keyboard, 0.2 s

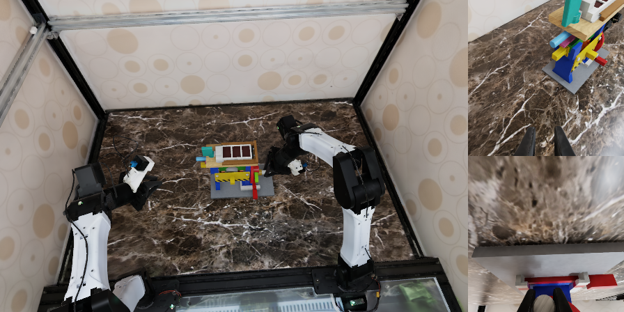R 121 881 497, -48 87 -8, 6 -5 -100, 15. L -233 726 376, 59 53 61, 72 0 -69, 19. Camera 927, 0 84 54, 100 0 0

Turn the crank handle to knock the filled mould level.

R> a1 s3 i1 j1 x2
